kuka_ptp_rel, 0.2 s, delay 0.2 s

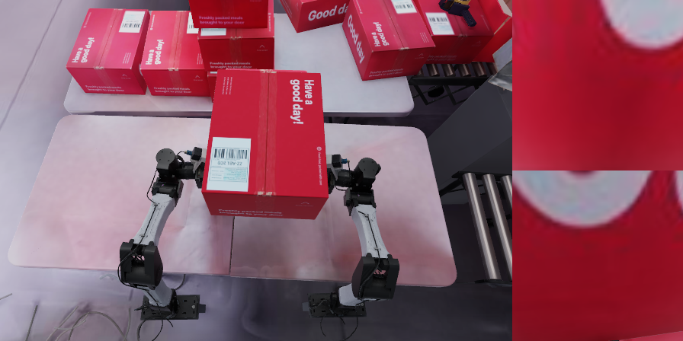R joints -5 94 72 20 -85 2, 390 -171 355, 16 99 0, 98 -16 -7, 3. L joints -7 104 81 22 84 -5, 400 90 352, -1 -100 0, -100 1 9, 3. Camera -17 0 1248, 42 -1 -91, -1 -100 1

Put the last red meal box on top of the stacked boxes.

R: PTP_REL {A1 0.03, A2 -0.39, A3 0.14, A4 0.19, A5 -0.64, A6 -3.03}
R: GRIP(2.5)
L: PTP_REL {A1 -0.11, A2 -0.02, A3 -0.77, A4 4.53, A5 0.82, A6 0.03}
L: GRIP(19.2)
